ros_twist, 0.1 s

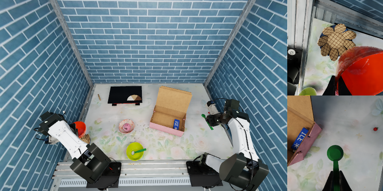R 248 -357 181, 45 12 -88, 25 -97 -1, 11. L 132 457 192, 15 5 -99, 94 31 16, 6. Camera -135 77 889, 64 -2 -77, -1 -100 1

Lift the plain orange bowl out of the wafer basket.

right_twist: {linear: {x: 0.000, y: 0.000, z: 0.000}, angular: {x: 0.00, y: 0.00, z: 0.00}}
right_gripper: {position: 0.000}
left_twist: {linear: {x: 0.086, y: -0.002, z: -0.014}, angular: {x: 0.01, y: -0.02, z: -0.37}}
left_gripper: {position: 0.000}
